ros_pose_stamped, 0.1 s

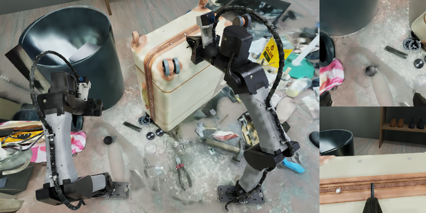R 430 -33 526, 79 59 -15, 60 -80 -1, 3. L 272 352 310, 45 -2 -89, -1 -100 2, 93. Camera -87 45 932, 52 3 -86, 3 -100 -2
right_pose: {position: {x: 0.4304, y: -0.0335, z: 0.5263}, orientation: {x: -0.721, y: -0.235, z: -0.618, w: 0.209}}
right_gripper: {position: 0.0028}
left_pose: {position: {x: 0.2721, y: 0.3523, z: 0.3099}, orientation: {x: 0.973, y: -0.001, z: 0.232, w: 0.011}}
left_gripper: {position: 0.0932}

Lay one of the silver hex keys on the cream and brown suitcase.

right_pose: {position: {x: 0.4277, y: -0.0361, z: 0.5422}, orientation: {x: -0.710, y: -0.226, z: -0.634, w: 0.206}}
right_gripper: {position: 0.0000}
